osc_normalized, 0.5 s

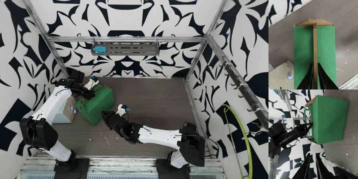R 227 108 256, 66 69 -29, -20 -22 -96, 14. L 385 214 217, 38 -26 -89, -55 -83 1, 15. Camera -114 -63 914, 62 0 -78, 1 -100 1

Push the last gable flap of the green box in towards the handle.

[0.005, -0.006, -0.012, -0.014, 0.000, 0.000, 0.12, 0.008, -0.003, 0.021, -0.001, -0.010, -0.004, 0.24]
